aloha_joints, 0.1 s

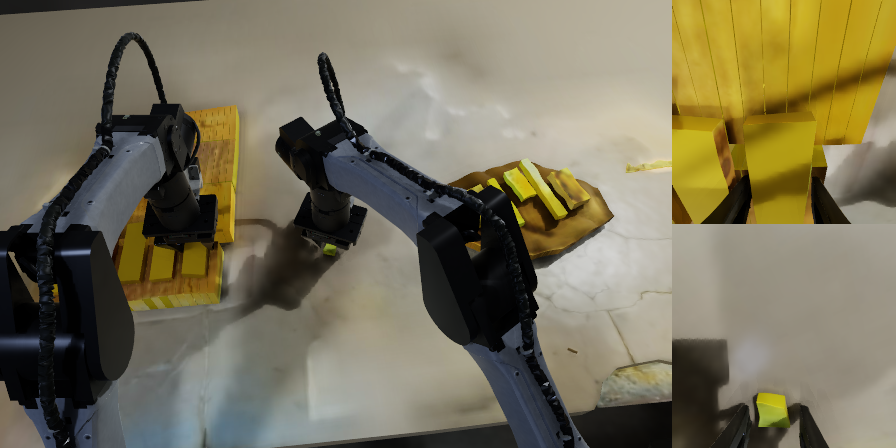R joints 29 141 122 -71 0 55, 418 -17 16, 0 0 -100, -44 -90 0, 36. L joints -7 126 105 -69 0 -4, 423 199 52, -1 0 -100, -4 -100 0, 44. Camera 23 22 707, 53 -6 -84, -12 -99 0
[-0.120, 2.207, 1.840, -1.208, 0.006, -0.076, 0.48, 0.503, 2.465, 2.135, -1.239, 0.001, 0.959, 0.38]

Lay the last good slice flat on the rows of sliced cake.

[-0.119, 2.192, 1.833, -1.204, 0.005, -0.076, 0.47, 0.502, 2.462, 2.133, -1.237, 0.005, 0.953, 0.38]
